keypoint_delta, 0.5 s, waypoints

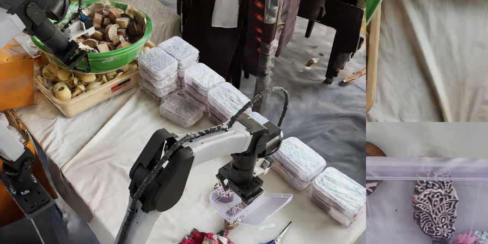R 143 820 586, -2 100 0, 64 1 -77, 71. L -309 615 912, 34 89 32, 70 -1 -72, 93. Camera 917, 0 68 73, 100 0 0

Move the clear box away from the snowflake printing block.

R495501506496500499511498497 L500500500
